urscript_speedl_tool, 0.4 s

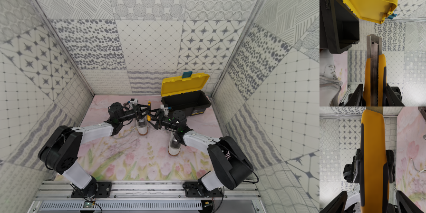R -61 551 373, -94 2 35, 1 100 -2, 78. L -67 556 431, 92 1 38, 0 -100 2, 33. Camera 800, 0 78 63, 100 -1 0

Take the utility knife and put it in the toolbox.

speedl(in_tool([-0.001, 0.003, 0.002, 0.00, 0.00, 0.00]), a=5) # right
rq_move(74) # right
speedl(in_tool([0.000, 0.001, 0.000, 0.00, 0.00, 0.00]), a=5) # left
rq_move(255) # left
